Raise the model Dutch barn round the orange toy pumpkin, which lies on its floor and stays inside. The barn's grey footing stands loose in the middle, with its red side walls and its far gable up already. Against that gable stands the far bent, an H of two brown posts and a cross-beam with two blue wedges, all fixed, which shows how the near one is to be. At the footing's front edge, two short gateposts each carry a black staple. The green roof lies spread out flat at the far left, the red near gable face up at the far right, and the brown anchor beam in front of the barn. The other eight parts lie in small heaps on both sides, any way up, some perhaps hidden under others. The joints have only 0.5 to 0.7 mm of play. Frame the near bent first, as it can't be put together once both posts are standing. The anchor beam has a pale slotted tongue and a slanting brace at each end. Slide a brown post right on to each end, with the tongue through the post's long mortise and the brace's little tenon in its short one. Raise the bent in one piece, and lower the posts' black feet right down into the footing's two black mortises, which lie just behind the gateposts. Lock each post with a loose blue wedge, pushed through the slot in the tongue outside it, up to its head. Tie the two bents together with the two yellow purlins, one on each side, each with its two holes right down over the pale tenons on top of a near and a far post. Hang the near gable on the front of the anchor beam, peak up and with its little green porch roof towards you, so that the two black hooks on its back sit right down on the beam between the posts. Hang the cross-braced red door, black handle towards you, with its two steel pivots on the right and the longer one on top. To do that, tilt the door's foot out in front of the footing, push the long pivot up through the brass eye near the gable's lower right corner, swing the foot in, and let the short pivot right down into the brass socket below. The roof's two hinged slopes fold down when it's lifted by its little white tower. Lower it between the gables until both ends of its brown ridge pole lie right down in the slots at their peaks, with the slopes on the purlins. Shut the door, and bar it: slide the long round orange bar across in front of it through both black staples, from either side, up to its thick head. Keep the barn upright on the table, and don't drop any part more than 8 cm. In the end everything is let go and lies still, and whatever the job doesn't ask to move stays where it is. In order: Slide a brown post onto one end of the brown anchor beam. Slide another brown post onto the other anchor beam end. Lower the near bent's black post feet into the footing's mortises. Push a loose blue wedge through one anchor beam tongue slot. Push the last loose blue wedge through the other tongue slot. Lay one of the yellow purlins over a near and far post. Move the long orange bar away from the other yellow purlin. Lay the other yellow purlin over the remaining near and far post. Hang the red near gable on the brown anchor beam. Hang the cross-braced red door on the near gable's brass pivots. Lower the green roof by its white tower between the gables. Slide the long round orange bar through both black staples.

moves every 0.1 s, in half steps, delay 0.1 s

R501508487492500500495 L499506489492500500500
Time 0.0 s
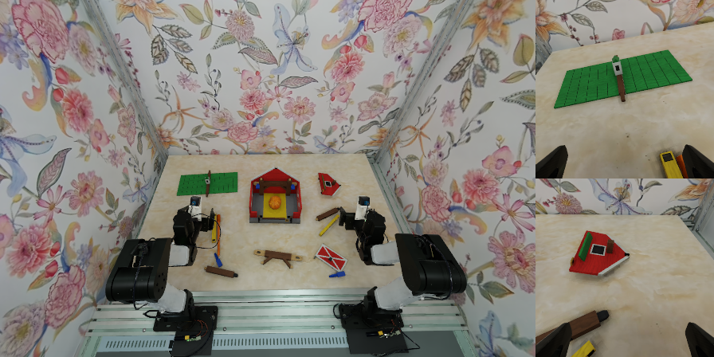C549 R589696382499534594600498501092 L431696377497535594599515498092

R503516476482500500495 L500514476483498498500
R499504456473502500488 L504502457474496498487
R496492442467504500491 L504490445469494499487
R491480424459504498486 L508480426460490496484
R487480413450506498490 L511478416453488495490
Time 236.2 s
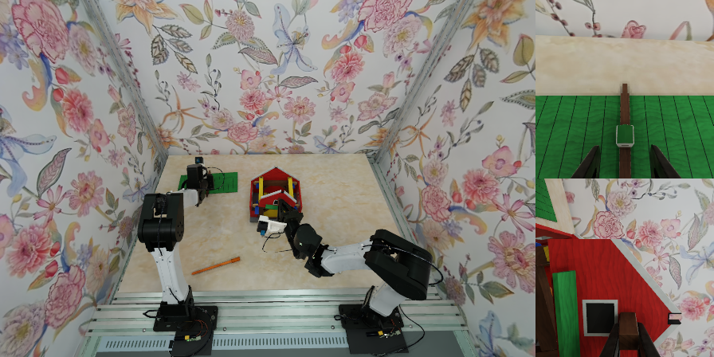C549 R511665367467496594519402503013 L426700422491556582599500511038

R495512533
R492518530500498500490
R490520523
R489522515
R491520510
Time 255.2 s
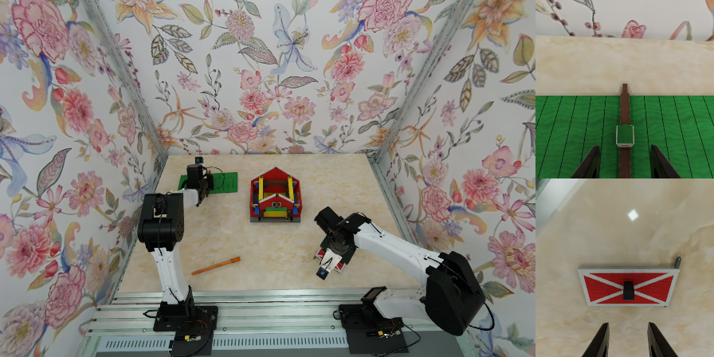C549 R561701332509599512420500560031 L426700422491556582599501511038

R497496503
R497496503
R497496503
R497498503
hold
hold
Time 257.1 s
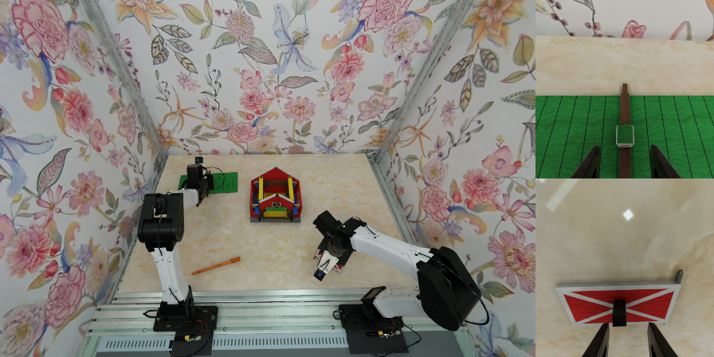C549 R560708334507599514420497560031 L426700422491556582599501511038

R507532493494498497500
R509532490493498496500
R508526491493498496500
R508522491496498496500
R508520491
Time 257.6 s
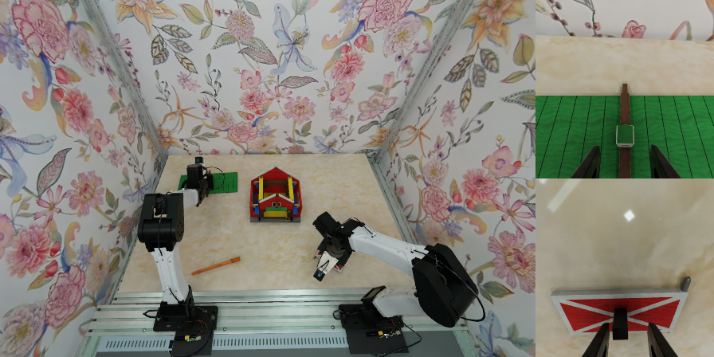C549 R560711334507599513420498560031 L426700422491556582599501511038

R508518491
R508518491496498496500
R508518491496498496500
R507514493
R504510496
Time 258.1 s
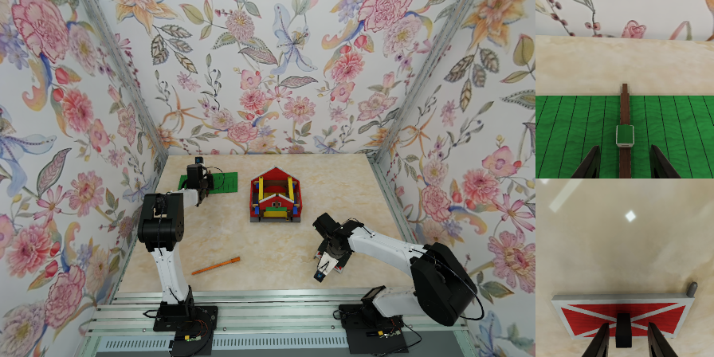C549 R561712333508599512420499560031 L426700422491556582599501511038

hold
hold
hold
hold
hold
R501500499500500500469
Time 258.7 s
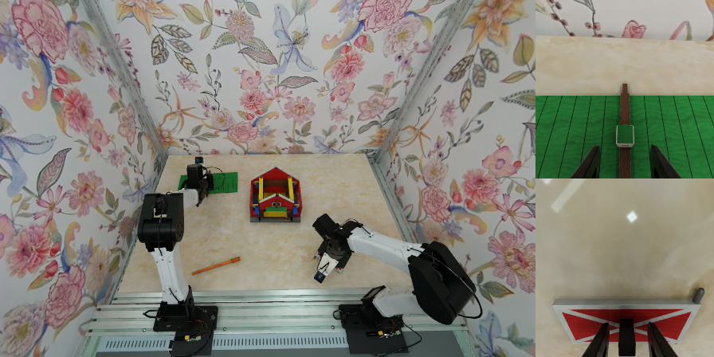C549 R561713333508599512420500559031 L426700422491556582599501511038

R501500499500502500469
R501500499500502500488
R501500499500502500490
R501500499500502500490
R501500499500502500490
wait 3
R503500497
R499484501 L501498493
R496470507503500503490 L502496486
R496458504 L502496486
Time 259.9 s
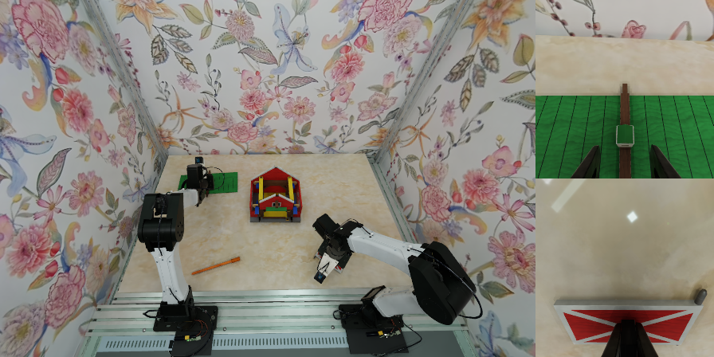C549 R561713333509599511420500560011 L426700422491556582599501511038

R493448507504502504490 L501494487
R484442512506508511490 L501484493
R478444515505514515490 L501480493
R466448520508522524490 L501480493
R456452525510528533490 L501478493
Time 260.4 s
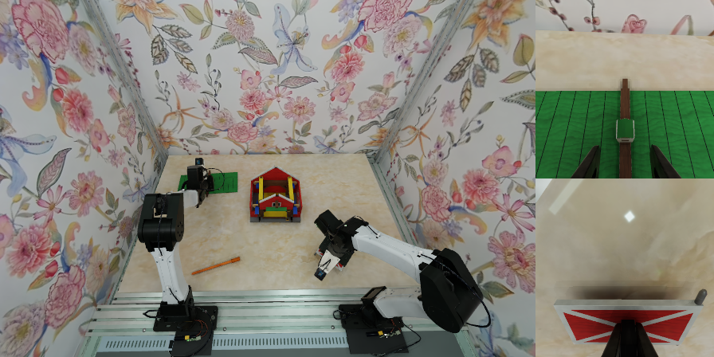C549 R560706334506599513422496563011 L426701421491557581599501511038

R454464524509534538490 L501478493
R453472522508538539490 L501478493
R449474527509540541490 L501480493
R446472530511540542490 L501480493
R443474530511540542490 L501480493
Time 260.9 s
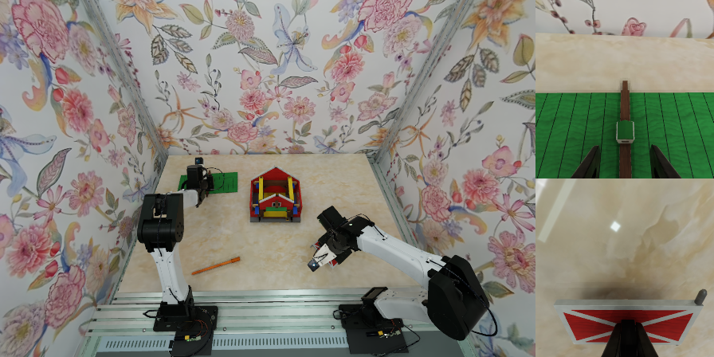C549 R555703336492598517439482577011 L426700421491557582599501511038

R442474528512538543490 L501480493
R442476531512540543490 L501478493
R444474535512540543490 L501478493
R441472538512540543490 L504478493
R441470538514540545490 L505478494
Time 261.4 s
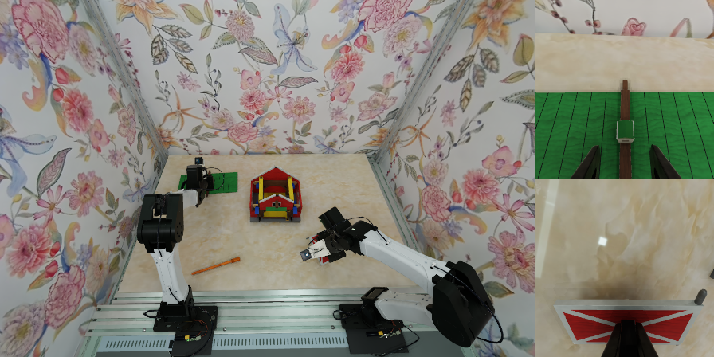C549 R549702339480595525465469589011 L426700421491557582599501511038

R441466538515540546490 L505478494
R440462540517540547490 L505478494
R437458543518540549490 L504478496
R437456543520540550490 L504478496
R441456544521542549490 L503478497
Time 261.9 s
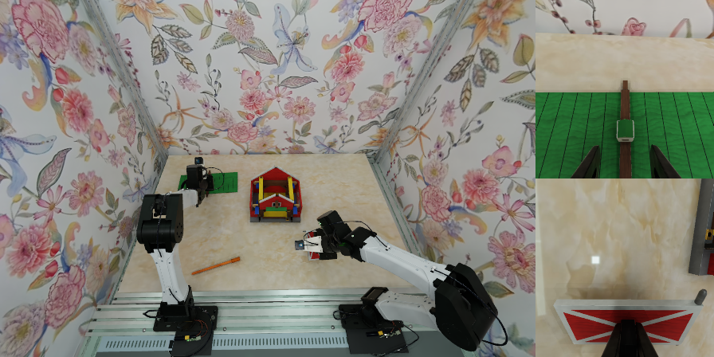C549 R543701342469588535495462592011 L426700421491557581599501511038

R443452548524544548490 L504478498
R444448550524544548490 L503482500
R445446552525544550490 L501490501
R446446551525546550490 L501500501
R446446551524546551490 L501506501
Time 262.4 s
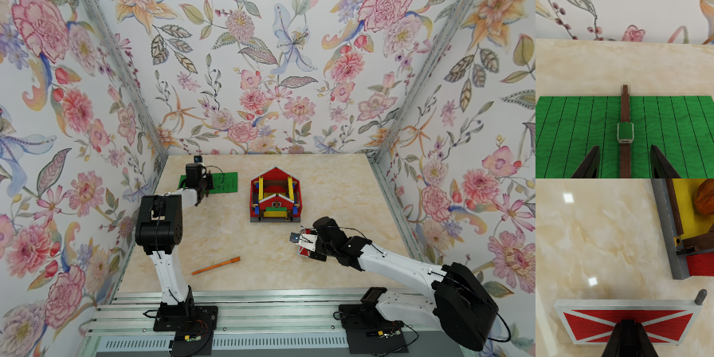C549 R536701345462579549525458587011 L426697421491556582599500511038

R447448549524546551490 L500506503
R450450549524546551490 L500506503
R451450548524546551490 L500508503
R451448548522546553490 L500508503
R453448546522546553490 L502510504
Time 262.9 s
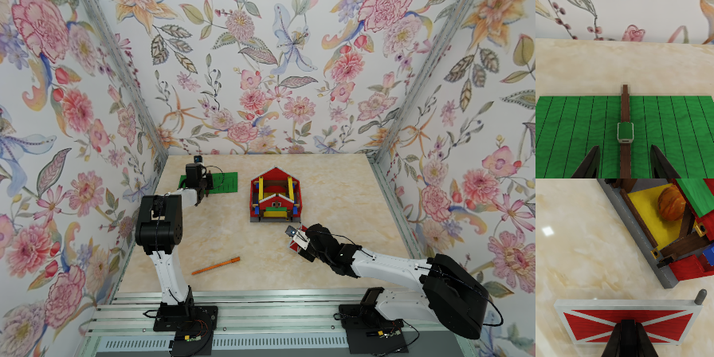C549 R530700349462568563553460574011 L426697421491556582599500511038

R453448543523546556490 L500510503
R455452540521546554490 L500510506
R457452539521548554490 L500512506
R458454538522548553490 L500512506
R457450539524548554490 L500514506
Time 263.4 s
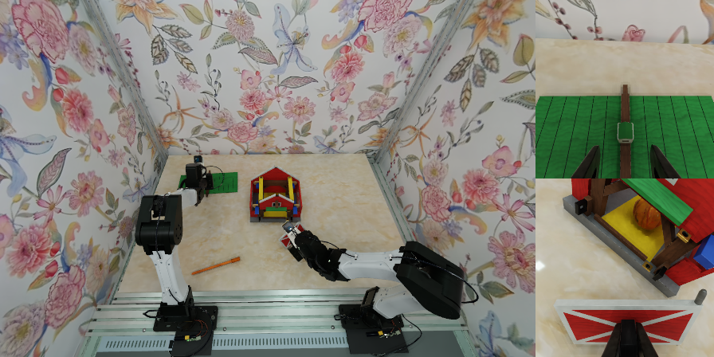C549 R524701353468557576576468556011 L426697421491556582599500511038

R454450539523546556490 L500514506
R452454538521546554490 L499516507
R452456535520546553490 L500516508
R452458532521546551490 L500516508
R453462531520542550490 L500518508
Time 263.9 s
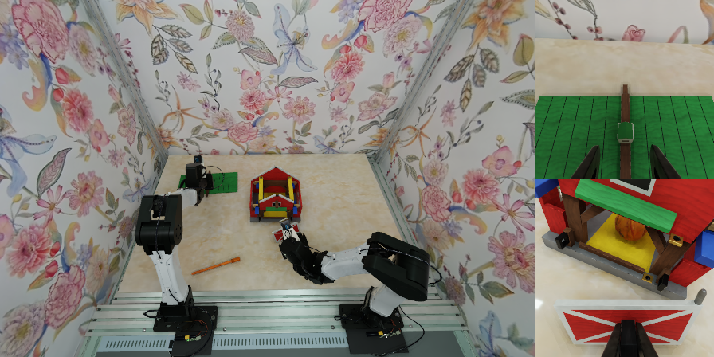C549 R518703356478546586592481534011 L426697421491556582599500511038

R455466529519538547490 L500518508
R458466529518530540490 L500520508
R459466528517524535490 L500520508
R468466520516516528490 L500514506
R473466521512512522490 L500508506
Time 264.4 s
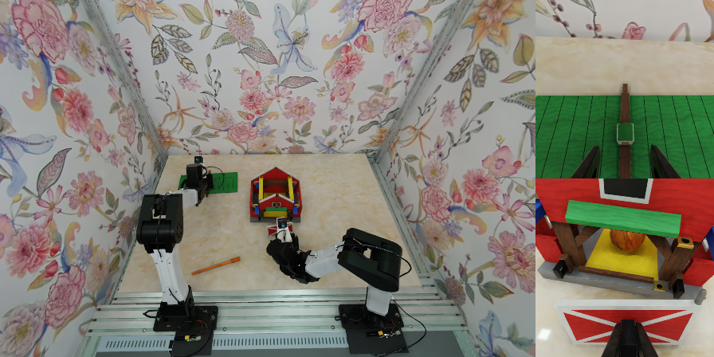C549 R513704360487540591598494517011 L426699422491557582599501511038

R476468521512508519490 L500506506
R476468521511508518490 L499506504
R479472524511506515490 L500510503
R479472524511504515490 L500508500
R479472527511504515490 L500504500
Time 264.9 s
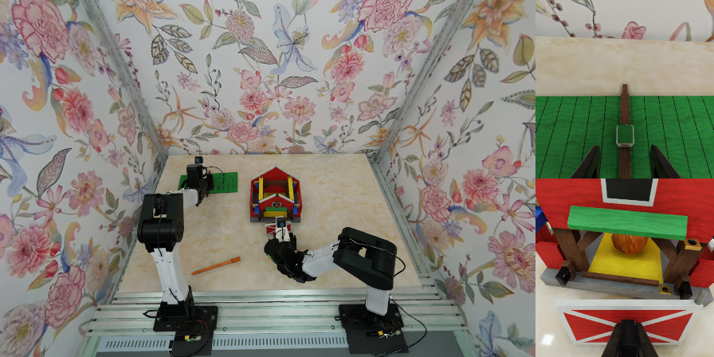C549 R512704361487539591599497515011 L426700422491556582599501511038

R479472529509504514490 L500502500
R480474528511504512490
R480476525509502511490
R480476519509502511490
R480476517509502511490
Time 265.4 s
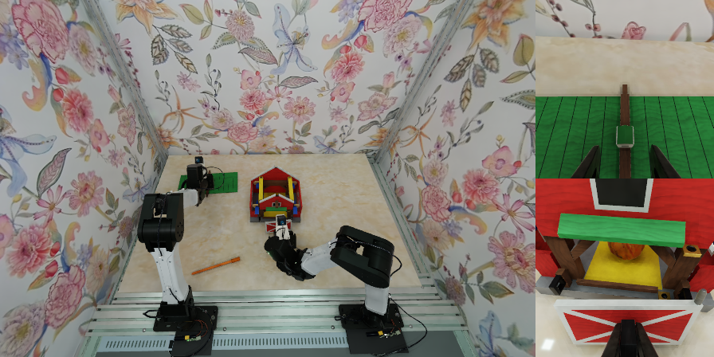C549 R512704363489537592599498513011 L426700422491556582599500511038

R478476515508500510490
R479476514508500510490
R479476514508500510490
R484478512508500510490
R489482509505500507490
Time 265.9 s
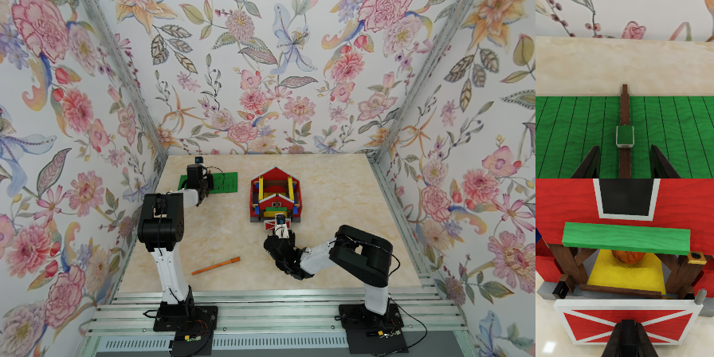C549 R510703364488536593599500513011 L426700422491556582599500511038

R495490506
R497494503
hold
hold
hold
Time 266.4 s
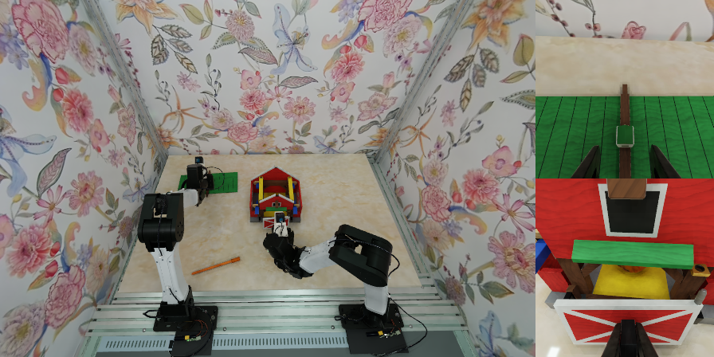C549 R509701365487534593599502513011 L426700422491556582599500511038

R499502501
R499502507
R499502510
R499504513
R499504513
R496504513
R496502513
R498502511
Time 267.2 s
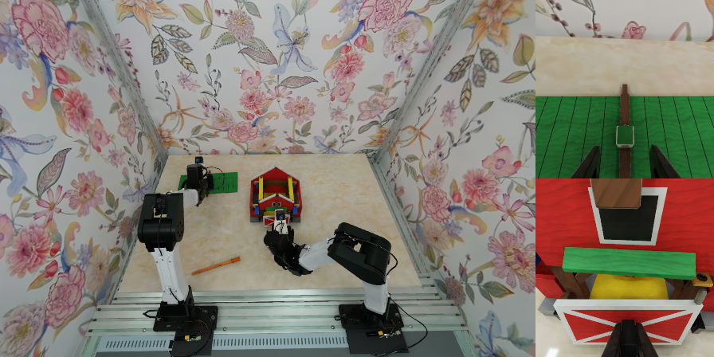C549 R509701368488534593599502512011 L426700422491556582599500511038

R499502507
R497502503
R497502500
R497502500
hold
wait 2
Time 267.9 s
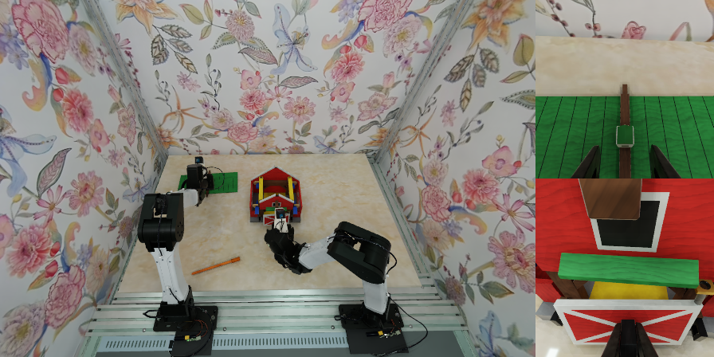C549 R509701369487534593599502513011 L426700422491556582599500511038

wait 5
R500490500501502501490
R499482501503502506490
R497476500503502506490
R500474500503502506490
R500478500
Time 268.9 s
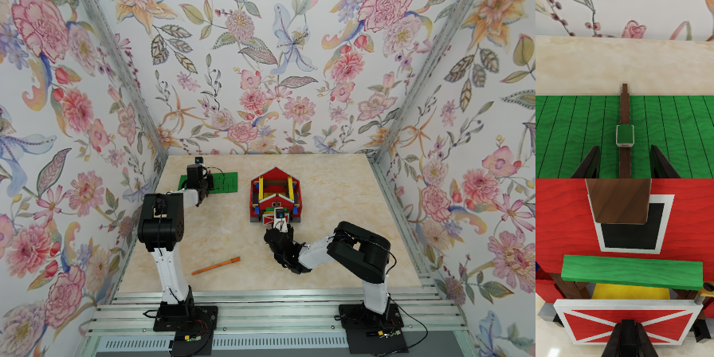C549 R509701369487534593599502513011 L426700422491556582599500511038

R501484499
R501484499
R501484499
R501484499
R501484499
R501484499
R503484500
R503486500
R503492500
R503498500
R503502500
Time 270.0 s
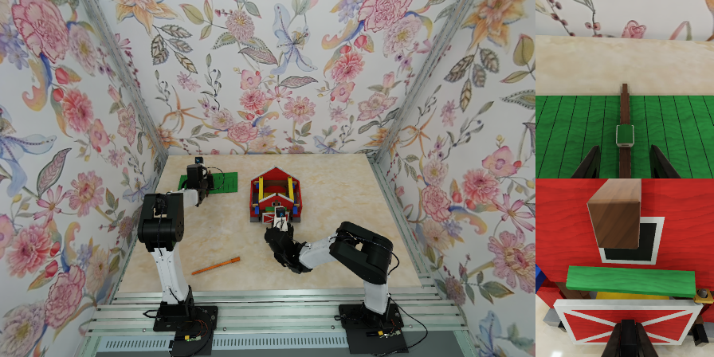C549 R509699370487532594599504513011 L426700422491556582599500511038

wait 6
R500484503506500500490
R499468507513502501490
R502470507526502502490
R504476504535502500490
R504496501530500497490
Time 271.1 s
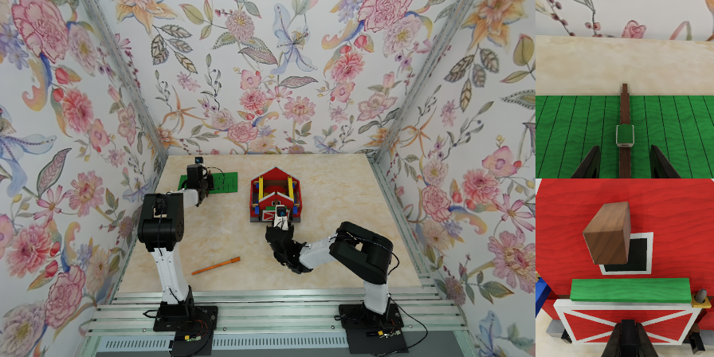C549 R509695371488525596599506511011 L426700422491556582599500511038

R499510499521500495490
R497510497514498494490
R497514497510498492490
R496524496507496493490
R496524496504496493490
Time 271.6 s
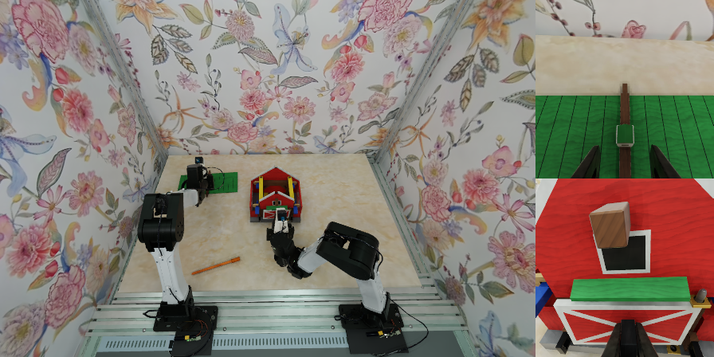C549 R510695371488514598599504511011 L426700422491556582599500511038

R497522494502496491490
R497518494500496492490
R497518494500496492490
R497520494500496492490
R497520494500496492490
